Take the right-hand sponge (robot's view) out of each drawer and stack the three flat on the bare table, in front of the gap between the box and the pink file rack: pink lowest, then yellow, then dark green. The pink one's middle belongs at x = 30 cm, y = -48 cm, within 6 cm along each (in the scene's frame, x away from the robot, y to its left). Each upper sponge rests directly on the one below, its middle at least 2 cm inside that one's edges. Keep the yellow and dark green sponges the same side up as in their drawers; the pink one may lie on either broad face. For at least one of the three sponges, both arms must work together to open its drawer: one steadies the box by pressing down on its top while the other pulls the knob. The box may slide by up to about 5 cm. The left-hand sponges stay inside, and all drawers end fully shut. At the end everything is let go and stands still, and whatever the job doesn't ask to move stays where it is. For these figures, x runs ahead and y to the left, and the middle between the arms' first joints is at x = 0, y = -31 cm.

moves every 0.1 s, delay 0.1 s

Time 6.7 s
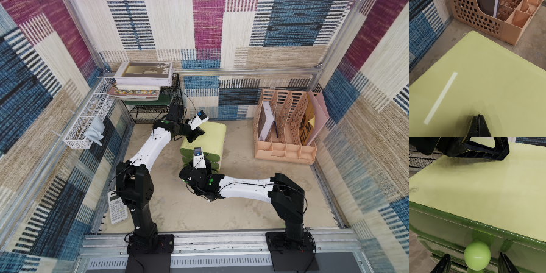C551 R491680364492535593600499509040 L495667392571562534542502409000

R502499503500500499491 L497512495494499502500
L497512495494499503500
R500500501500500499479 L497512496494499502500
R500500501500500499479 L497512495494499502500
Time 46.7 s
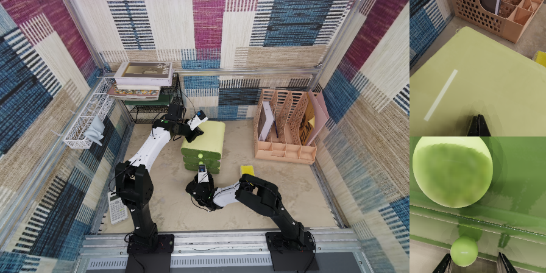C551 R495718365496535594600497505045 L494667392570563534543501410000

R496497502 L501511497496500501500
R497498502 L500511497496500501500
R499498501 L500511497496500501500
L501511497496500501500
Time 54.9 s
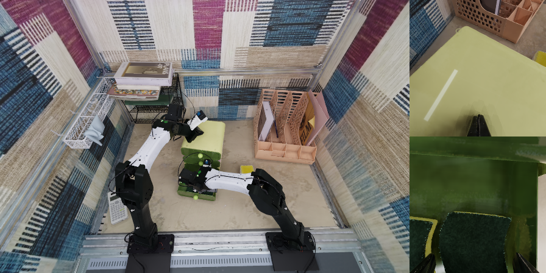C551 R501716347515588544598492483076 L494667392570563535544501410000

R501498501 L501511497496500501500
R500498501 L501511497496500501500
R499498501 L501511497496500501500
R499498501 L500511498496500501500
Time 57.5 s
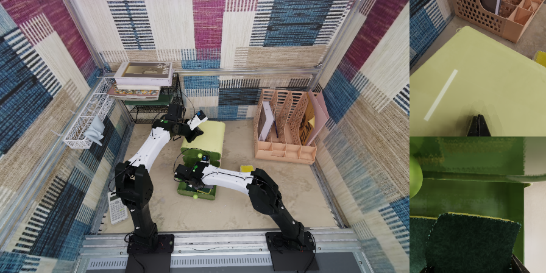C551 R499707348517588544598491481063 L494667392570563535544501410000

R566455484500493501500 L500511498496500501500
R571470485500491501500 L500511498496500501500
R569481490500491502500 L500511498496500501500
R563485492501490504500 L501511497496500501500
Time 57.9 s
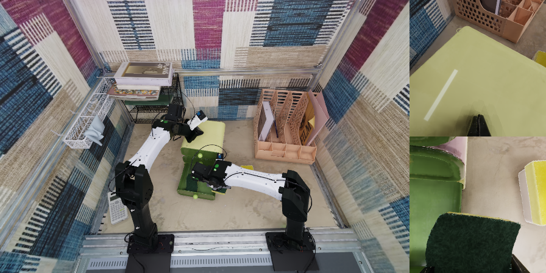C551 R525696342518588544598487487063 L494667392570563535544501410000

R559486493502490506500 L501511497496500501500
R558485492502489506500 L501511497496500501500
R558487496502489506500 L501511497496500501500
R557490500502488505500 L500511498496500501500
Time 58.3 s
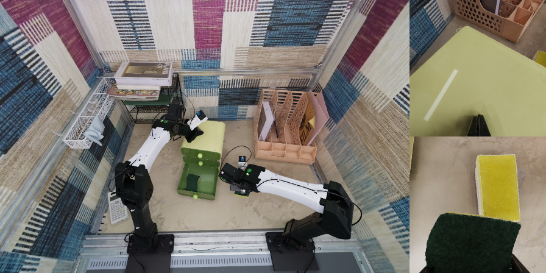C551 R545695338514588544599489491063 L494667392570563535544501410000

R539501523501489504500 L500511498496500501500
R519509544501490503500 L500511498496500501500
R499513555502490503500 L501511497496500501500
R489513553503489503500 L501511497496500501500
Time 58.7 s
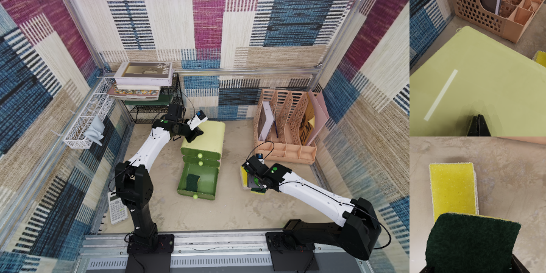C551 R562700347513590542599488493063 L494667392570563535544501410000

R485501536504490505500 L501511497496500501500
R485491524506492506500 L501511497496500501500
R486484515506494506500 L501511497496500501500
R488483512506495506500 L500511498496500501500
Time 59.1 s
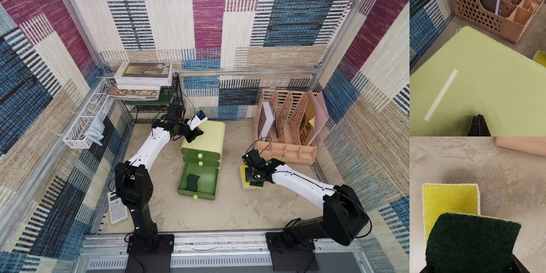C551 R561704353511590542599489499063 L494667392570563535544501410000

R490484510505497505500 L500511498496500501500
R491484510505497505500 L500511498496500501500
R492484509505498504500 L501511497496500501500
R495487507504499503500 L501511497496500501500
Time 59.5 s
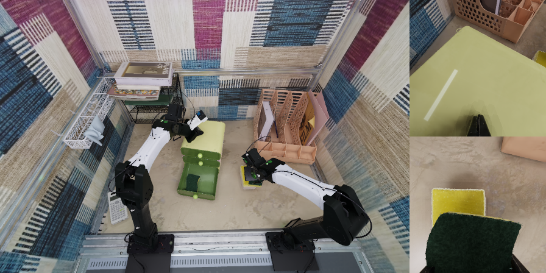C551 R559703355508589544600491501062 L494667392570563535544501410000

R497491503503500502500 L501511497496500501500
R499496501 L501511497496500501500
L500511498496500501500
L500511498496500501500
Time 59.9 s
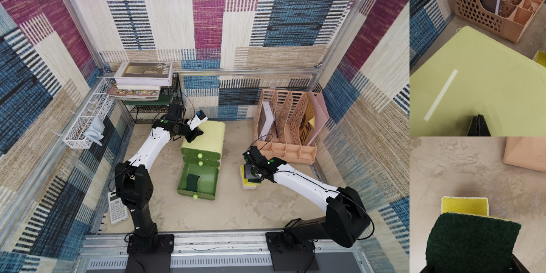C551 R559700356506588547600493502062 L494667392570563535544501410000

L500511497496500501500
R497510503500498500500 L501511497496500501500
R494519506500497500500 L501511497496500501500
R492528508499496500500 L501511497496500501500
R494538506498495498500 L501511497496500501500
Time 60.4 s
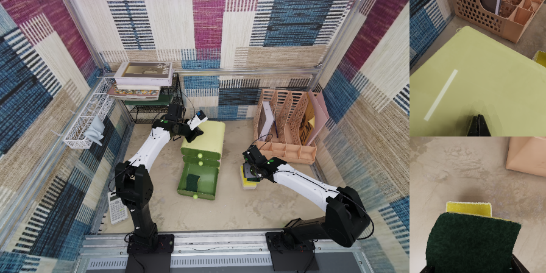C551 R557701359503587549600495503062 L494667392570563535544501410000

R497537502497496498500 L500511498496500501500
R500531500498498498500 L500511498496500501500
R501521499 L500511498496500501500
R502516498 L501511497496500501500
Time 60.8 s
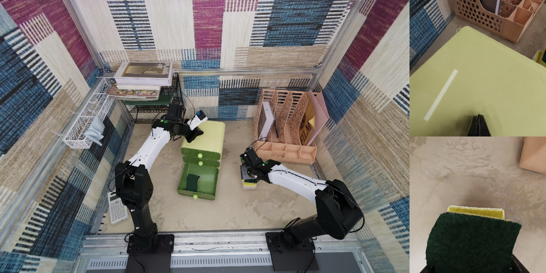C551 R555708360502587549600494506062 L494667392570563535544501410000

R503514496497499498525 L501511497496500501500
R504515495497499498525 L501511497496500501500
R505515494496499497515 L501511497496500501500
R505515494496500497500 L501511497496500501500
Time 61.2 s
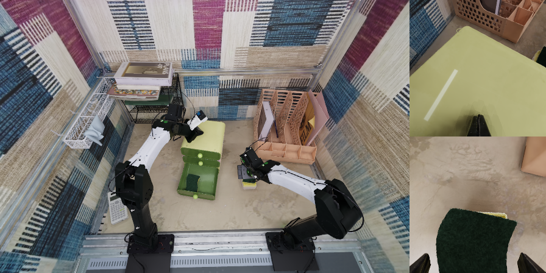C551 R555708360501587550600495506086 L494667392570563535544501410000

R504513494496500498500 L500511498496500501500
R503509495 L500511498496500501500
R501495487 L500511498496500501500
R498482478 L501511497496500501500
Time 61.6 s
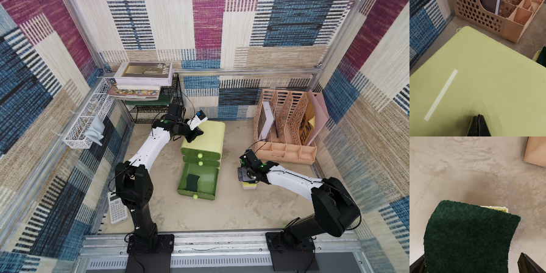C551 R556712359503588547600493506086 L494667392570563535544501410000

R495467462 L501511497496500501500
R493455450 L501511497496500501500
R485462444504502500500 L500511498496500501500
R478472444507504499500 L500511498496500501500
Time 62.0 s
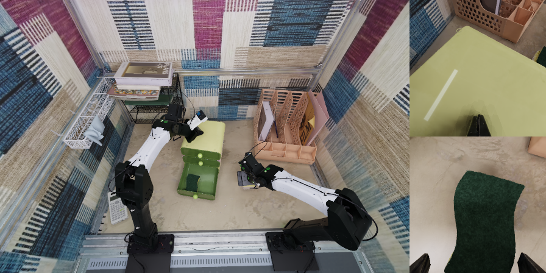C551 R551702346498588548599495512086 L494667392570563535544501410000

R468482448511506500500 L501511497496500501500
R465487453514509502500 L501511497496500501500
R463487460518511504500 L501511497496500501500
R461486464520512505500 L500511498496500501500
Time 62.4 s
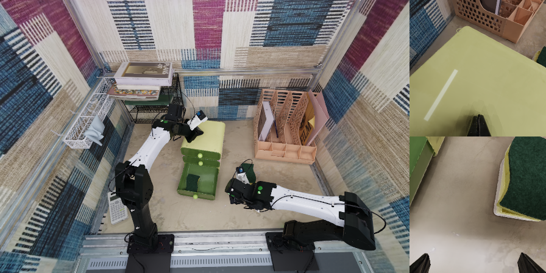C551 R537701327496584555598493517086 L494667392570563535544501410000

R458484466521511507500 L501511497496500501500
R457483466522511508500 L501511497496500501500
R453489474521510508494 L501511497496500501500
R450496481520509508494 L500511498496500501500
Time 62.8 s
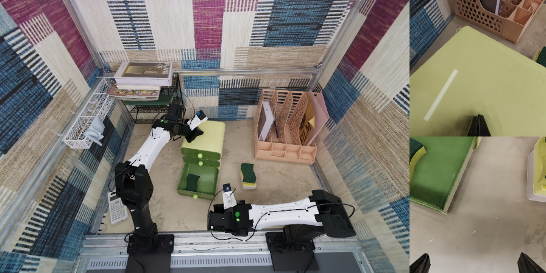C551 R521701314495575566599495514085 L494667392570563535544501410000

R449507497518508507486 L500511498496500501500
R448513507516506506489 L501511497496500501500
R446518515515504505482 L501511497496500501500
R442520518513502505488 L501511497496500501500
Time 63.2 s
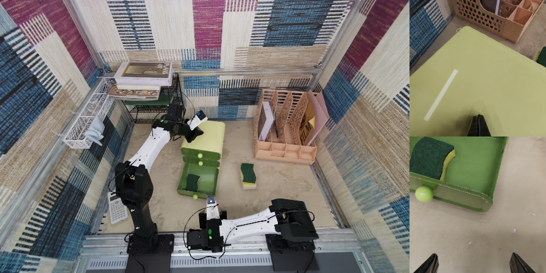C551 R502710311497566575600495508065 L494667392570563535544501410000

R447518525512502505485 L500511498496500501500
R453516532512501504491 L500511498496500501500
R473504542511500502495 L501511497496500501500
R488495549510499501500 L501511497496500501500
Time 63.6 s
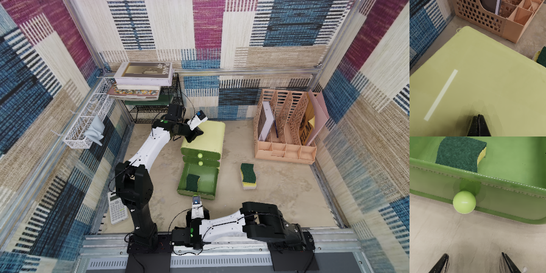C551 R488720319496561579600499506050 L494667392570563535544501410000

R499488558514499501500 L501511497496500501500
R505486564517499501500 L500511498496500501500
R504480566520498502500 L500511498496500501500
R501473568522498505500 L500511497496500501500
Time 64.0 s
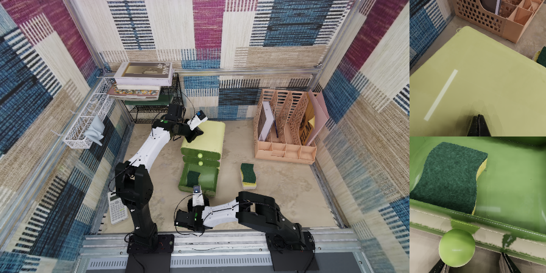C551 R491724337497554584600496506050 L494667392570563535544501410000

R501473570522499505500 L501511497496500501500
R501473570520499504500 L501511497496500501500
R499473561516500504500 L501511497496500501500
R498477552512500503500 L501511498496500501500
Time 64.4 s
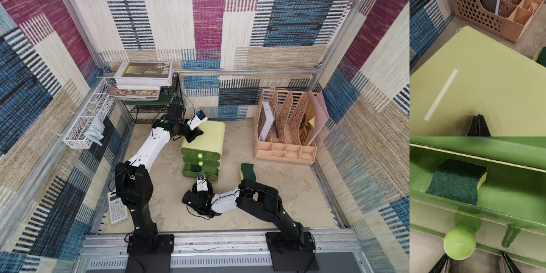C551 R494720359495541591600497507050 L494667392570563535544501410000

R497486538508499502500 L501511498496500501500
R496492529505498501500 L500511498496500501500
R495494519503499502500 L501511497496500501500
R497493518502500503500 L501511496496501500500
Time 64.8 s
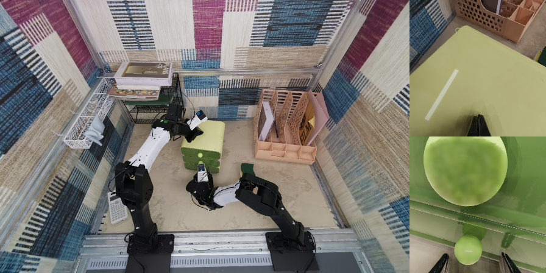C551 R494719366493537593599495509050 L493667393569563535544502410000

R496489501502502504500 L501511496495501500500
R494486485502502504500 L501511495495501500500
R492473467502502504500 L498501492496501499500
R491459452502503504500 L493492490496501497500
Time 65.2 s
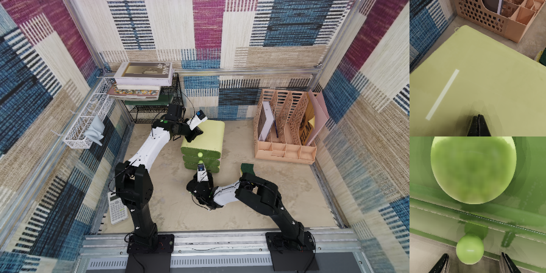C551 R494719365493537593599495509050 L493667393569563536544502410000

R490445451503503504500 L486476485498502495500
R495438462504504505500 L480461482499502493500
R501452483504506504500 L479452483502501492500
R506469495503506502500 L483443487507502491500
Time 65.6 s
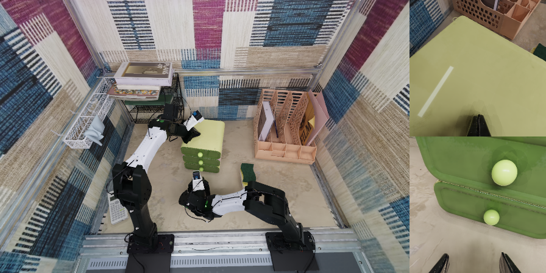C551 R489706349490537592599498512050 L487667388569566530546492412000

R507482500502505501500 L493443493511503491500
R505485500502504501500 L502444499515504491500
R502483500503504503500 L508444504518505491500
R501482500503504504500 L509444506520505491500
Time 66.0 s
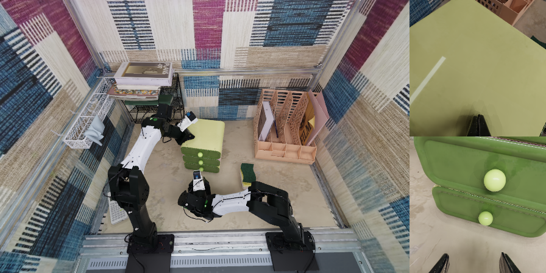C551 R491706349493538592599495510050 L483667385568568526548485413000

R500482501503503504500 L509444507520505491500
R500485502503502504500 L509443508521505491500
R500490501502501503500 L509445509521504491500
R499496500 L508455509518504493500
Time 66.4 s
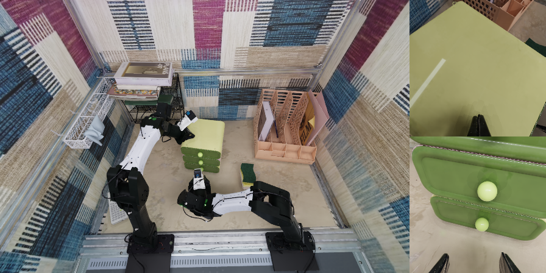C551 R491702350495535594600498507050 L484660384571565529546489412000

L506471510513503495500
R498501500 L504488511508501497500
R498501500 L502499509504500499500
R498501500 L501504507
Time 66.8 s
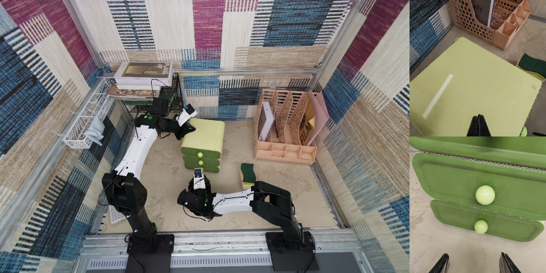C551 R491702350495534594600498506050 L485651386575557534543498410000

R498501500 L500506505
R499502500 L500508503
R499502499 L500509502
R499502499 L499509501
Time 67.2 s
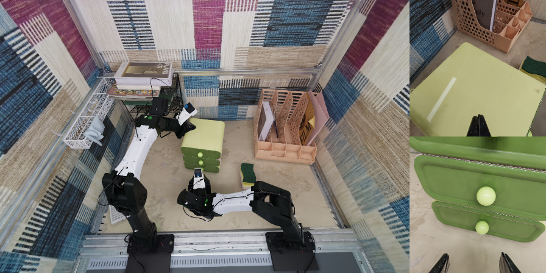C551 R491701350494534594600499506050 L485650387575556535543499410000

R500503499 L499509501
R500503499 L499507501
R500503499 L499505500
R500502499 L499502500
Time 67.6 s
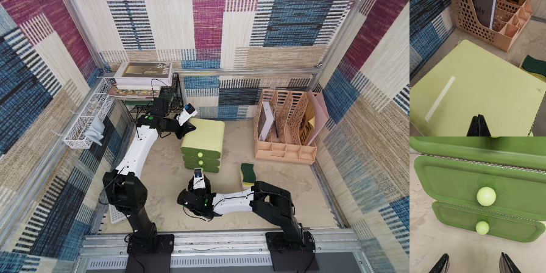C551 R491701350494534594600499506050 L485652387575557534543498410000

R500502499
R500502499
R500502499
R500502499
R500502499
R500502500
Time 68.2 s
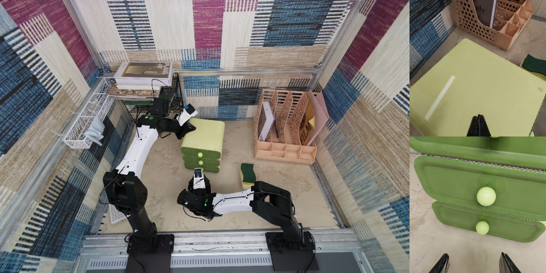C551 R491701350494534594600499506050 L485653387574557535543498410000

R500502500
R500502499
R500502500
R500502500
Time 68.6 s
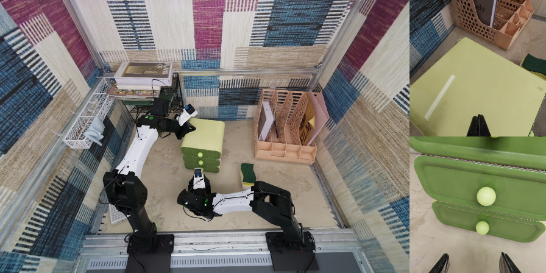C551 R491701350494534594600499506050 L485653387574558534543498410000

R500502500
R500502499
R500502499
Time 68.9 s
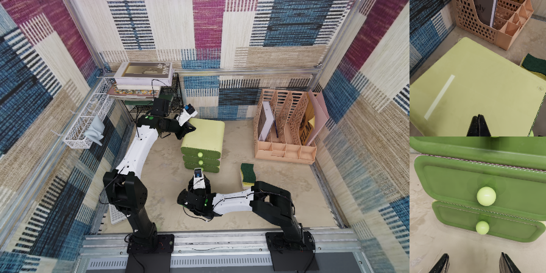C551 R491701350494534594600499506050 L485653387574558534543498410000

done
